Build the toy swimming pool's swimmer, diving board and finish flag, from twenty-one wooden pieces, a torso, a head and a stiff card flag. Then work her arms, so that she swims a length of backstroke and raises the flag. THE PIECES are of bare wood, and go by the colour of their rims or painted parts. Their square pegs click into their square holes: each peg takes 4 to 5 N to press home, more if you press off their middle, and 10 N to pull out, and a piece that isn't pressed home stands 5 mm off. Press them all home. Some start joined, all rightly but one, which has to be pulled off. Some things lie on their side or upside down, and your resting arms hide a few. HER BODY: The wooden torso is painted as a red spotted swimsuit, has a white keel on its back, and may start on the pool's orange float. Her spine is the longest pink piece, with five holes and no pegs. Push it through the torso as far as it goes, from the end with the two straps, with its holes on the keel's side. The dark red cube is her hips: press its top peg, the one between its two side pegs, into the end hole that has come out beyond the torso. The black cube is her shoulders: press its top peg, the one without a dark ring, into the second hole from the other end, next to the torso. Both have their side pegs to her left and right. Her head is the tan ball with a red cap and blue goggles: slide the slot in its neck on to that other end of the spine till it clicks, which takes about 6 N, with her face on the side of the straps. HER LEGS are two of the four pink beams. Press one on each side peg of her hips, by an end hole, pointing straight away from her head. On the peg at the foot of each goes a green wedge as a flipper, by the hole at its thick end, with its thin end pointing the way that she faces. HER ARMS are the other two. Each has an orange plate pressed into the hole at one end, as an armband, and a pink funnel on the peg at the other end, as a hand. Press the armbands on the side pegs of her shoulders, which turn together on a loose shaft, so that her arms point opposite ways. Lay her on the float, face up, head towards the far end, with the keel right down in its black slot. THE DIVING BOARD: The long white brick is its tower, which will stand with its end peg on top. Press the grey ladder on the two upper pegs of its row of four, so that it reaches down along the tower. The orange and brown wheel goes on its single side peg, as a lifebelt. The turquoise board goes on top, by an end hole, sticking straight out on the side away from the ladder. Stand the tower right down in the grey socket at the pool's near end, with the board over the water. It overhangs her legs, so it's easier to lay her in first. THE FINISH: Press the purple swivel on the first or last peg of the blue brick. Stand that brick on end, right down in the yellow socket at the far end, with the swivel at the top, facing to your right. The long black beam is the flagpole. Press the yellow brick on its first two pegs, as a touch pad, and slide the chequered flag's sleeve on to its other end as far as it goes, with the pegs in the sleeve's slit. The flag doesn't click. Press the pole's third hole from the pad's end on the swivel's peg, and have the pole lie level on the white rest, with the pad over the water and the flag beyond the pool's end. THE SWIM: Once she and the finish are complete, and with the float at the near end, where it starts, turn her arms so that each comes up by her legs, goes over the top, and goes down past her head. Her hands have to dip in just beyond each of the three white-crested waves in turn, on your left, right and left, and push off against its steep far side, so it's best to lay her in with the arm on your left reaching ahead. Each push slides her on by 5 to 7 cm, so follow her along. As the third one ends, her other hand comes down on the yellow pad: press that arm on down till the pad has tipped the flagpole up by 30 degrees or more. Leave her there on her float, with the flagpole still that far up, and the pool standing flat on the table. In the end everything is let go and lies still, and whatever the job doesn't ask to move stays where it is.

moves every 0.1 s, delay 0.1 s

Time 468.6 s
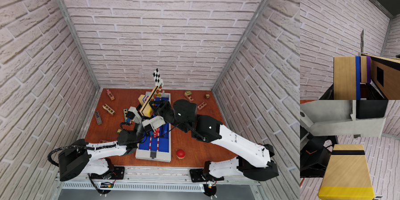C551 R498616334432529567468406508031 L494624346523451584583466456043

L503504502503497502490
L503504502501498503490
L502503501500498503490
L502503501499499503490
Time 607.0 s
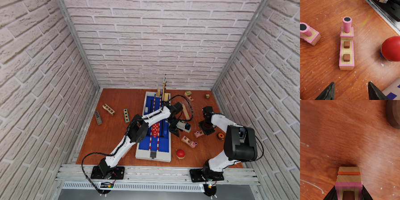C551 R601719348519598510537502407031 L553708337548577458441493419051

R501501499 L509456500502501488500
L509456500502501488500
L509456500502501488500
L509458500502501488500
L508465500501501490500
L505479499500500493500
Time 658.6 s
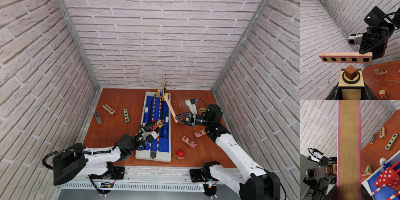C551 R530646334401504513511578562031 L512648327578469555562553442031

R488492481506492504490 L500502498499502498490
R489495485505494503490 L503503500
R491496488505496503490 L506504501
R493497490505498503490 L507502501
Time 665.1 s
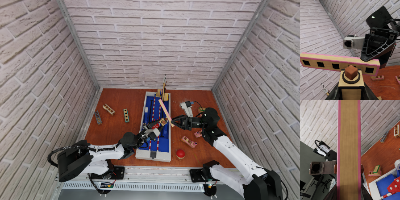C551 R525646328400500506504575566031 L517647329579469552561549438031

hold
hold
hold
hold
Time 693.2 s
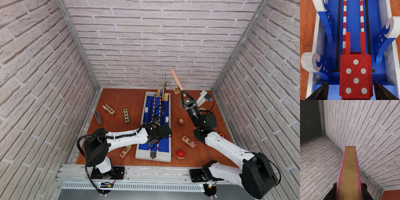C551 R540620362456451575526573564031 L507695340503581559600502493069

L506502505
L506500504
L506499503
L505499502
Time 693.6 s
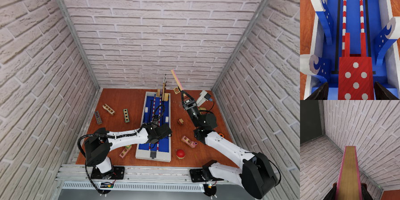C551 R540620362456451575526573564031 L507696341503580559600502493069

L505499502
L505499502
L505499502
L505499502
L505499502
L504499502
L503499501
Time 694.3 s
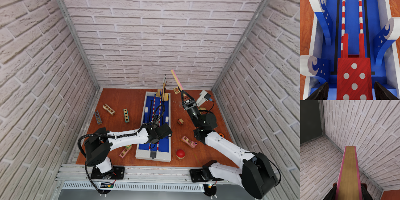C551 R540620362456451575526573564031 L507696341504580560600501492069

L502499501
L502500500
hold
L502500499
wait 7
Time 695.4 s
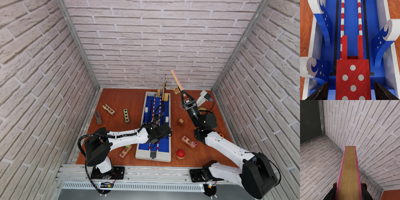C551 R540620362456451575526573563031 L508696341504580560600501492069

L501500500499500500460
L501499500499500500460
L501499500500500500460
L500499500500500500460
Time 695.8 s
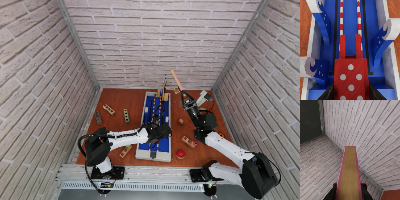C551 R540620362456451575526573563031 L508696341505580559600500491046

L500499500500500500460
L500499500500500500460
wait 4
R496502497503499494490 L500481500
R492504495506498488490 L499463500
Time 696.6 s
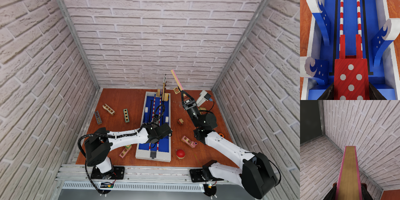C551 R540620362456451575527573563031 L508696341505580559600500491046

R486507491511497480490 L493449498498507503490
R481510486515496474490 L485444495497513505490
R478513482518494471490 L473446490496524508490
R477516480519494469490 L464449487497532511490
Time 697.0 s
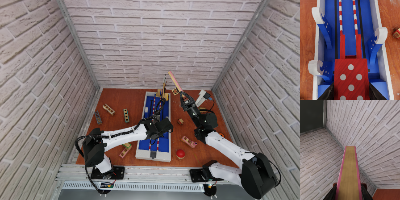C551 R537621360445452569538559571031 L506682341508582556598503482046

R478520478520493469490 L463453484499538512490
R478522477521492469490 L466455483501542511490
R481524474523492470490 L470457483504543510490
R482526473523491471490 L472458483507544510490
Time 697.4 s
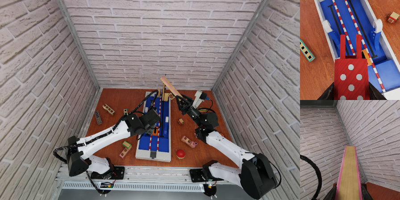C551 R532624355429458556546532583031 L494669338518584551586512450046

R483528471524490472490 L474457484511545509490
R485528470525490473490 L475456484514545508490
R487529469526489475490 L476456485517544507490
R489529469526489476490 L478456484520543506490
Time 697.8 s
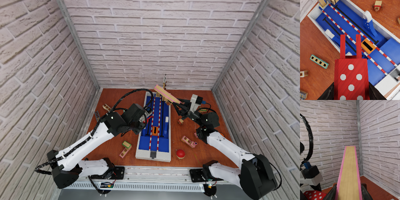C551 R528630348415466540543500590031 L483659335530582550559525423046

R491530468527488477490 L480457485523542507490
R492530467527487479490 L481457484525542507490
R495530466527486481490 L484459485525539507490
R496531467526486482490 L487462485525536506490
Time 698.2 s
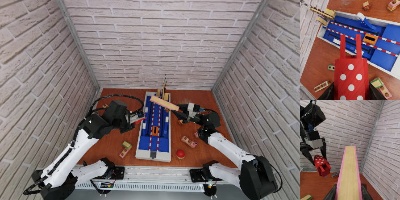C551 R526635340406476522530468590031 L473648333540575553529545415046

R498529470523487485490 L495469486521531504490
R499526472520487488490 L501475488518525503490
R498524477515489491490 L507480490513519501490
R498522481512491492490 L508482492510514499490
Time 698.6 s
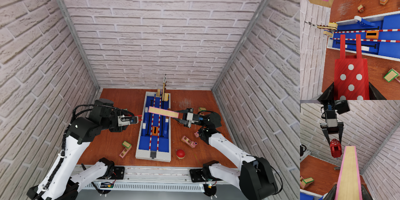C551 R526639333401484507514445583031 L470644330547570553506558419046

R496519486508493494490 L507483494508510497490
R495517489505495495490 L507483495508507496490
R493514492502496497490 L509484495507506496490
R492512494501497497490 L512485496506505496490
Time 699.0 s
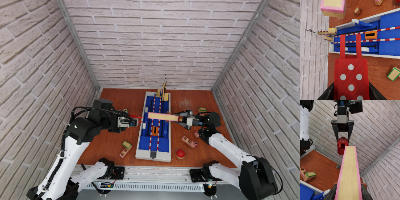C551 R525642331401488501509437577031 L471643330550569553500560420046

R490510494499498498490 L513485497506504496490
R489509496498498498490 L513486499506502495490
R491507498 L510486502506500495490
R492505501 L509486504506499495490
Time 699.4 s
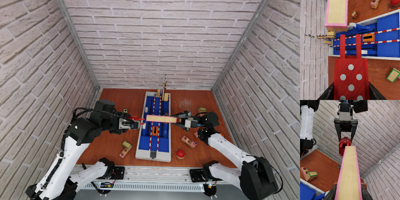C551 R523643329401489498505436577031 L474643328552569551496561421046

R493503502 L508487505505498495490
R492503503 L508488505505498495490
R494504503498502499490 L507488505504498495490
R494504502 L508487504504500494490
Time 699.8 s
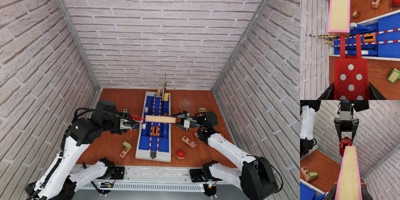C551 R522643329401490498505436577031 L474643328550569552497562421046

R495503501 L508487503504501494490
R495503501 L509486502505501493490
R496503500 L509486502505502493490
R496503500 L509486502504502493490
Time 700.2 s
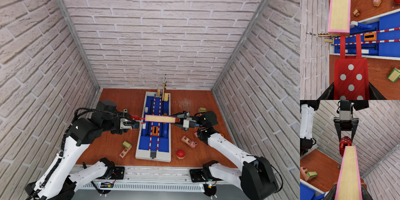C551 R522643329401490499506436577031 L474643328549569553498562421046

R496503500 L510487502504502493490
R496503500 L510487502504502493490
R496503500 L510486502504502493490
R497503500 L510487502504502493490
R497502499 L511486501504503493490
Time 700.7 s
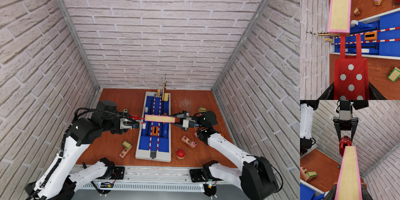C551 R521643330400490500506436577031 L473643329548569554499562422046

R498502499 L512486500504504493490
R499502499 L512486500504504492490
R499502498 L512486500504504492490
R499502498 L512486500504504492490
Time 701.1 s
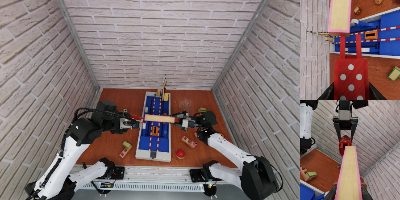C551 R521644330400490500507437577031 L473643329547569554499562422046

R499502499 L513486500504504492490
R499502499 L513486500504504492490
R499502498 L513486500504504492490
R499502498 L513486500504504492490
R499502499 L513486500504504492490
R499502499 L513487500504504492490
R499502498 L514486502504505492490
R499502498 L516486504505507491490
R499502498 L519486504505507491490
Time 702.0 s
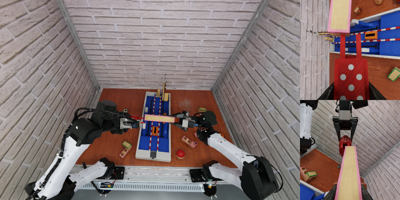C551 R521643330400490500507437577031 L473643329547569554499562421046

R499502498 L522486504505507492490
R499502498 L522486503505507492490
R499502498 L521485502505507492490
R499502498 L520485502505508491490
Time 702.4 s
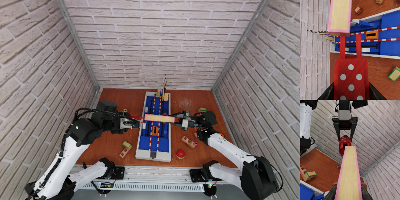C551 R521643330401490501507437577031 L473643329547569555500563422046

R499502497 L520485502505508491490
R499502497 L521485501505508491490
R499502497 L521485501505508491490
R499502498 L520485502505508491490
R499502497 L520485502504508491490
R499502497 L515488501504506492490
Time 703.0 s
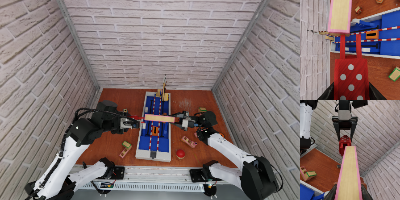C551 R521643330401490501507437577031 L473643329547569555500563422046

R499502497 L510490501503505494490
R499502497 L506492501502504495490
R499502497 L507493501502504495490
R499502498 L504494500502503496490
R499502498 L502495500501502498490
R500502498 L499498501
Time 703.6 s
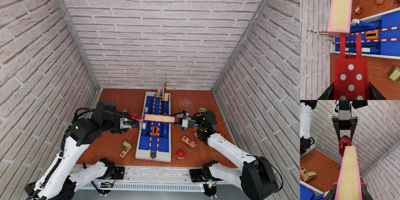C551 R521643330401490501507437577031 L473643329547569555500563422046

R500502498 L497499500500501500490
R500502498 L495499499
R500502498 L495500499500500501490
L496500499
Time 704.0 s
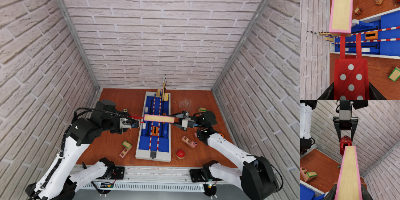C551 R520644330400490500506437578031 L472643329548569554499562422046

L497500499
L497500499
L497500499
L496500499
L496500499
L497500499
L497500499
L497500499
L497500499
L497500499
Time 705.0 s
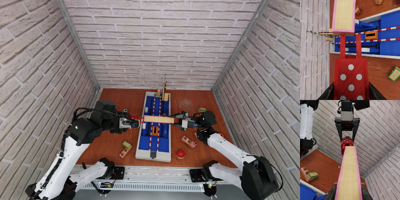C551 R520644329400491499505437578031 L472643329548569554499562422046

L497500499
L497500499
L497500499
L497500499
L497500499
L497499499
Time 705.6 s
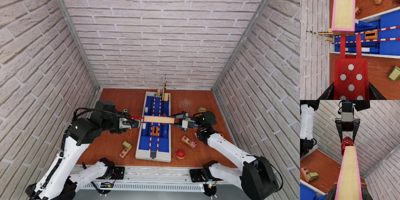C551 R520644329400490498505437577031 L472643329548569554499562421046

L498499499
L499498500
hold
hold
L500498500
L500498500
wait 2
L501494499502501498490
L502490498503502496490
L503487497503503493490
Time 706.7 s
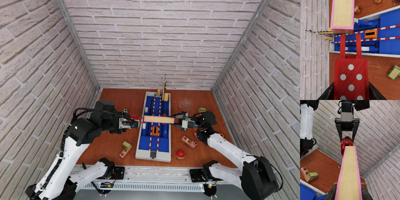C551 R520644329400490499505437577031 L471643329548569554499562422046

L504484496504504492490
L509487498504504493490
L513490500504504495490
L515493502503502497490
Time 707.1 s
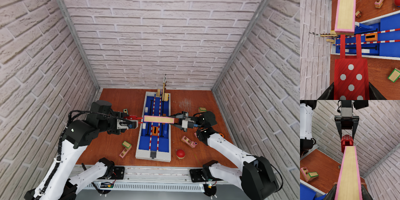C551 R520644329400490499505437577031 L472641327552566554500563423046

L512495504502501497490
L510497506
L508497508502497499490
L509498508502497499490
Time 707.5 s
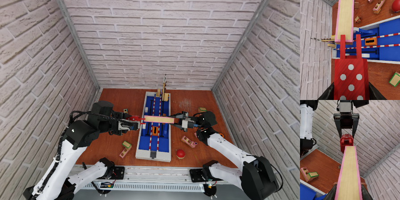C551 R520644329400490499505437578031 L475640326555564553499564423046

L509498508502497499490
L506499509502496499490
L504499509501496499490
L502499508501497499490
